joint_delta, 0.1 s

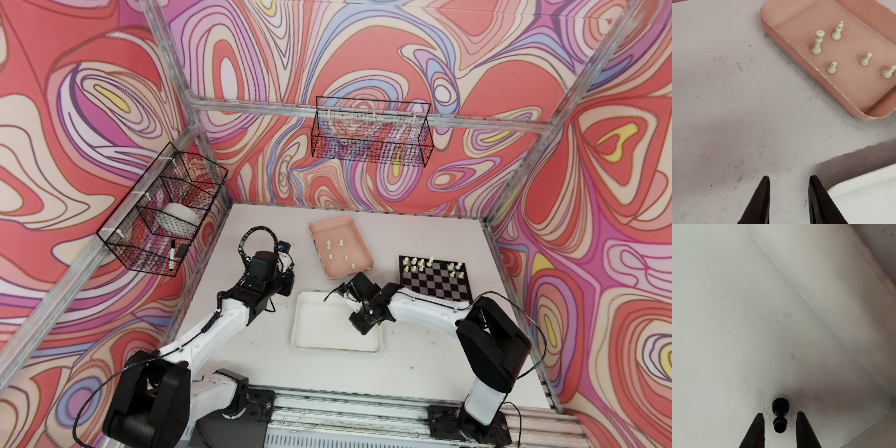R joints 50 106 65 -34 0 -1, 245 -20 31, 16 19 -97, 76 -65 0, 19. L joints -14 69 36 -8 0 1, 336 218 134, 73 -19 -66, -25 -97 0, 22. Camera -93 53 882, 65 3 -76, 7 -100 3

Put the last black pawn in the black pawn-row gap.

R501505496510502507499 L500500500500500500501
